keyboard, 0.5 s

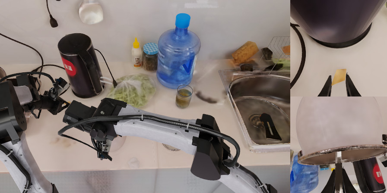R -124 587 383, -5 74 66, -99 -12 5, 10. L -364 711 548, 39 75 53, 80 1 -60, 24. Camera 725, 0 77 64, 100 0 0

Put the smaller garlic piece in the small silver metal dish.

R> f1 z13 L> x6
